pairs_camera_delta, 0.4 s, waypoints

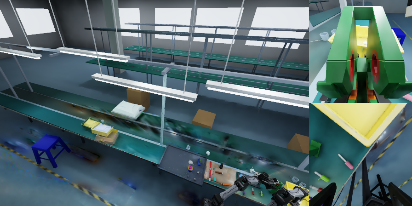R 1328 1002 1435, 5 83 55, 16 54 -83, 91. L 1321 923 1588, 90 42 -6, -29 51 -81, 27. Camera 1754, 0 -84 -54

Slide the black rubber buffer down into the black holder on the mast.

R: position x=+0 y=+0 z=+0 grip=+1 | L: position x=-50 y=-76 z=+10 rotation rx=+2.8 ry=+5.2 rz=+0.3 grip=-27
